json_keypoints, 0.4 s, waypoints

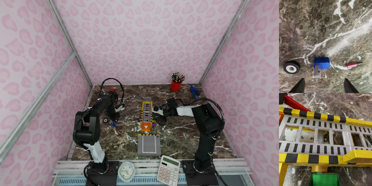R 344 -58 28, 8 78 -63, 99 -11 -1, 38. L 305 264 80, -6 0 -100, -66 -75 4, 59. Camera -122 59 876, 65 1 -76, -1 -100 -2
{"right": {"points": [334.5, -150.9, 103.6, 315.2, -54.8, 28.6, 372.5, -60.9, 28.1]}, "left": {"points": [311.7, 264.0, 199.6, 278.6, 233.7, 81.5, 330.6, 293.3, 78.2]}}

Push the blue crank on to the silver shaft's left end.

{"right": {"points": [334.4, -151.0, 103.8, 321.2, -55.5, 28.8, 366.3, -60.3, 28.4]}, "left": {"points": [323.5, 252.6, 171.4, 274.5, 241.9, 55.2, 325.8, 303.3, 55.5]}}
